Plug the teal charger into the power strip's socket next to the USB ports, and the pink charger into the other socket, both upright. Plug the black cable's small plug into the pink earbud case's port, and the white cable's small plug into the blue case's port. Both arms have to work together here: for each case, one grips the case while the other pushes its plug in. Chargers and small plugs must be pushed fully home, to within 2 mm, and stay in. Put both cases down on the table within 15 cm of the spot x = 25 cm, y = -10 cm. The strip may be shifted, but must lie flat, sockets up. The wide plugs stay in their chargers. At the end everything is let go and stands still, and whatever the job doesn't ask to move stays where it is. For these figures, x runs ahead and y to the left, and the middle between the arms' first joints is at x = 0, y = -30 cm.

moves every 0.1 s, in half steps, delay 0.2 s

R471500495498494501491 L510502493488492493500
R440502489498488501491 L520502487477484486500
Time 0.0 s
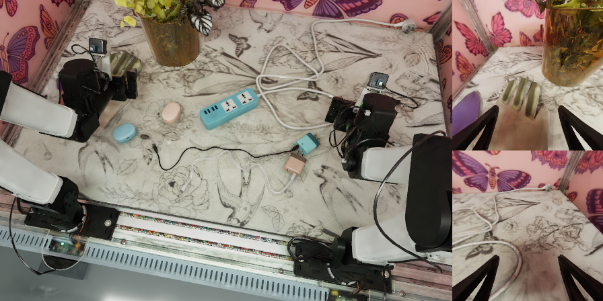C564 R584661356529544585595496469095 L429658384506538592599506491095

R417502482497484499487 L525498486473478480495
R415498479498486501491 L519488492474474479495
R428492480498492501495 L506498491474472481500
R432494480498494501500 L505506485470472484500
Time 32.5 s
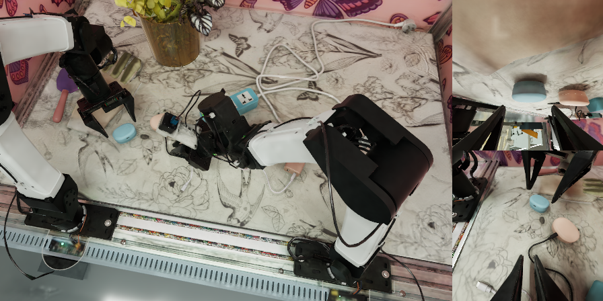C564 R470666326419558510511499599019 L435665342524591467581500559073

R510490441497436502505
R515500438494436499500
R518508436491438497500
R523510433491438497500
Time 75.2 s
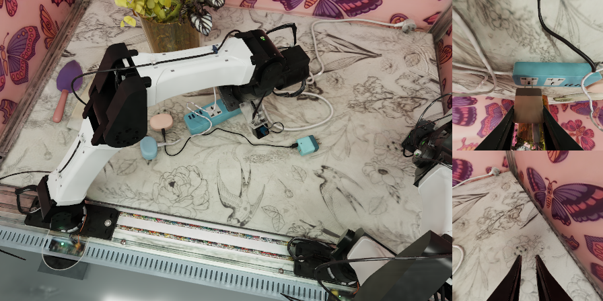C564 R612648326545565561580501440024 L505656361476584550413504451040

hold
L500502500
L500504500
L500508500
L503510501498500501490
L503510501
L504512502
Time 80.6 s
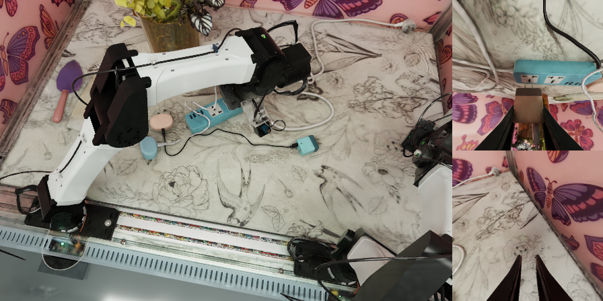C564 R612648326545565561580501440024 L505655361477583550413505451040

L499506498
L499506498
L499506498
L499506498
L499506498
L499508498
L499512498
L500514500497500502490
L500514500
L503514501
L503516501
L503520501497500502490
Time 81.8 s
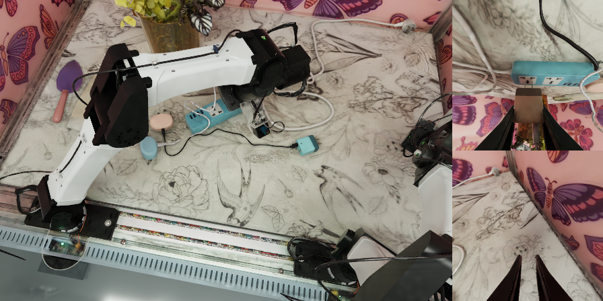C564 R612648326545565561580501440024 L505656361476583550413504451040

L503522501
L503524501
L503526501495500503490
L503526501
L503526501
L503526501
L503526501
L503522501
L504514500
L503512498
L503512498
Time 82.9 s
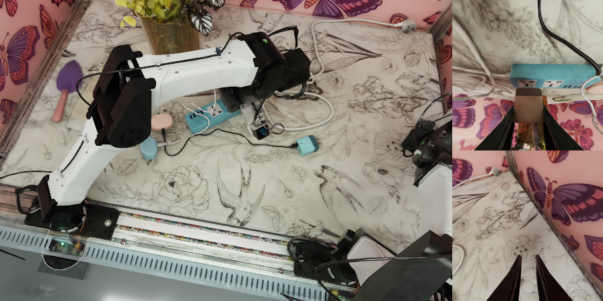C564 R612648326545565561580501440024 L505657361474583549413503451040

L504512500
L503510498
L503510498
L501510497
L499510498
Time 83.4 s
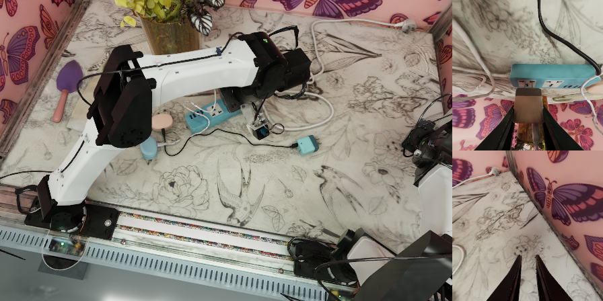C564 R612648326545565561580501440024 L505657361474583549413502451040

L499510498
L501510497
L501508497
L499508498
L500508500
L499508498
L501508497
L502500499
L500490500
L500484500
L500478500
L502478499502498496490
L503478501504498495490
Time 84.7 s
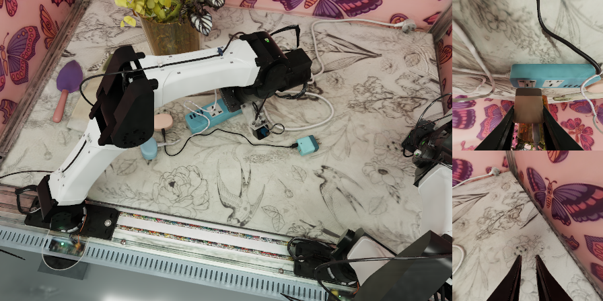C564 R612648326545565561580501440024 L505657361473583549413501451040

L504480502505498492490
L502484503505496492490
L502484503505496492490
L504484502505498492490
L504484502505498492490
L504484502505498492490
L502484503505496492490
L504484502503496493490
L504484502503496493490
L504484502503498493490
L504484502503498493490
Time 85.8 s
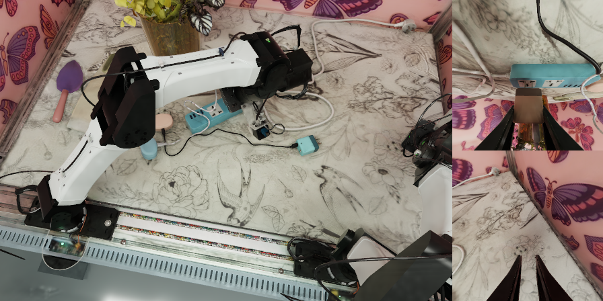C564 R612648326545565561580501440024 L505657361473583549413501451040

L504484502503498493490
L504484502503498493490
L504484502503498493490
L504484502
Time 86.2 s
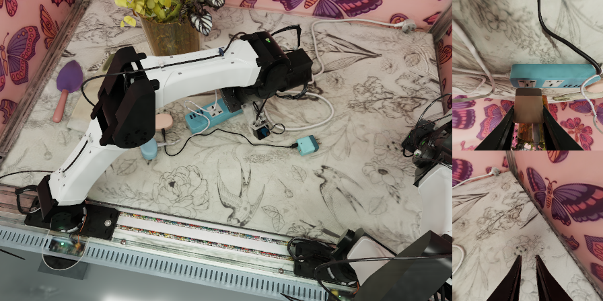C564 R612648326545565561580501440024 L505657361473583549413501450040

L501484502
L494482502
L491482501
L489482502
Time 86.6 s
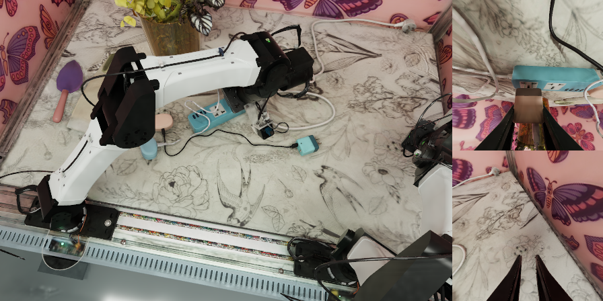C564 R612648326545565561580501440024 L507658361477584548414505450040

L498496501502500506490
L503508501498500508490
L506512501498500508490
L503528501497500509490
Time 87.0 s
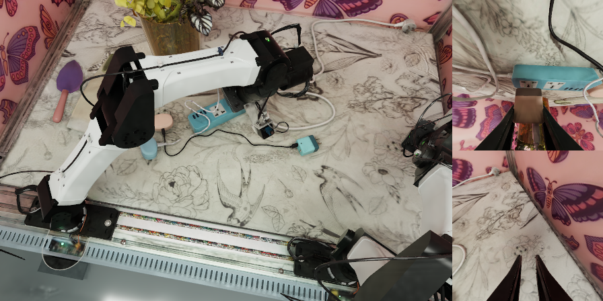C564 R612648326545565561580501440024 L507656361477584549414506450040

L494546499495500515490
L493550497495500515490
L493550497496500512490
L495550496496500512490
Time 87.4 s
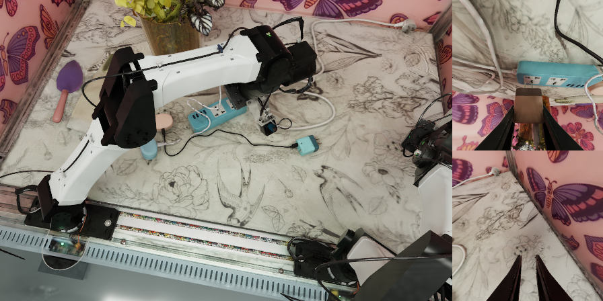C564 R612648326545565561580501440024 L508656362478584549414506449040

L495554496495500510490
L497554495495500510490
L495552496495500510490
L496556493492500510490
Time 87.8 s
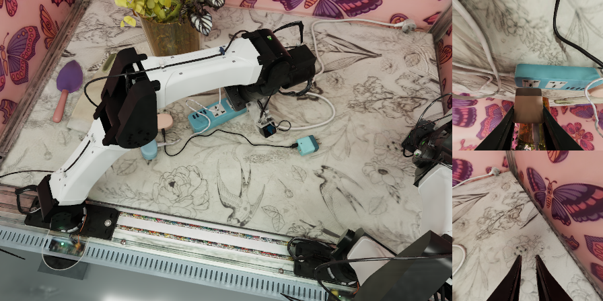C564 R612648326545565561580501440024 L508657362477584549414506449040

L495560492490500511490
L495562489489500512490
L493562490489500512490
L495560492489500512490
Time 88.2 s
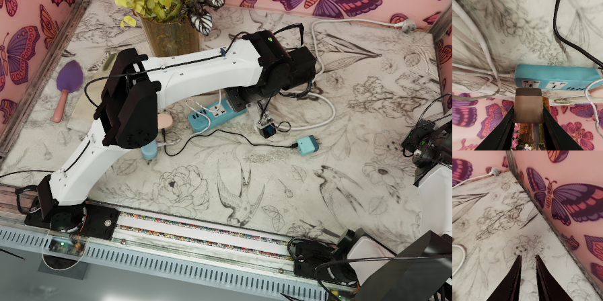C564 R612648326545565561580501440024 L508657361476584550414505450040

L495560492490500511490
L495560492490500511490
L495560492490500511490
L495560492490500511490
L493558490489500512490
L493558490489500512490
L493558490489500512490
L495558492489500509490
L495558492489500509490
L495558492489500509490
L492558491488500510490
L500500500500500500490
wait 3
L501498502
L501492502
L503486501
L503480501
L498480501
L494484502499500503490
L492488503
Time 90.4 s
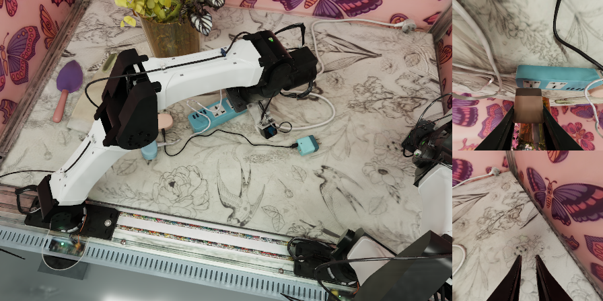C564 R612648326545565561580501440024 L509657361478584549414506450040

L491490504
L492490505
L494490506
L493490507
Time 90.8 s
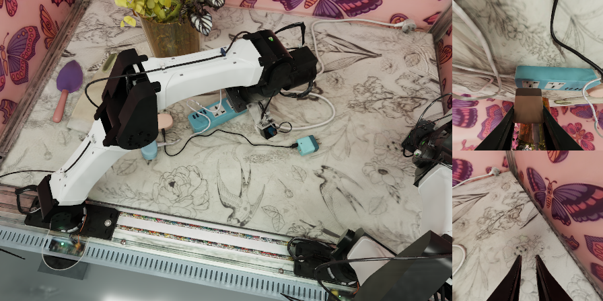C564 R612648326545565561580501440024 L508657361477585548414505449040

L493490507
L493490507
L493490507
L494490506
L495490503
L497490502
L498490504
L499490503
L502492503
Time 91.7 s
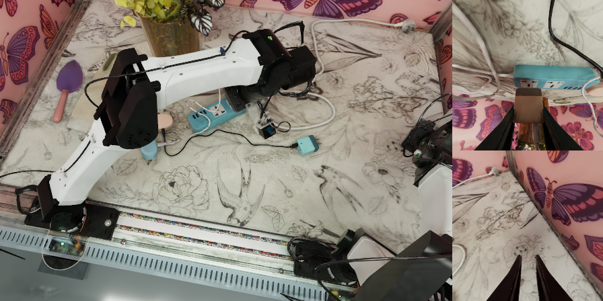C564 R612648326545565561580501440024 L508657361476584548414504449040

L502492503
L503494501
hold
hold
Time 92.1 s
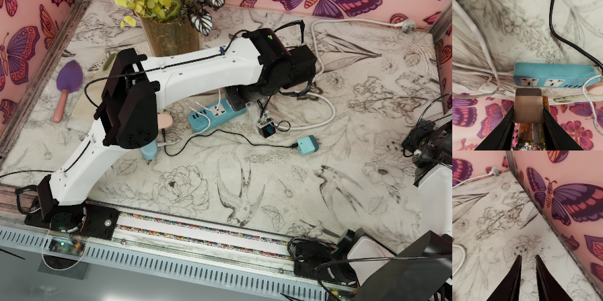C564 R612648326545565561580501440024 L508656361476584549414504450040

hold
L498498501
L497496502501502502490
L497496502
L498496501
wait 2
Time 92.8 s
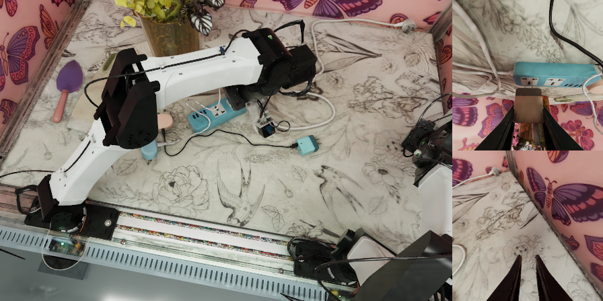C564 R612648326545565561580501440024 L508656361476584549413504450040

L497498499
L496498500
L496498500
L496498500
L497496499
L497496499
L500494500
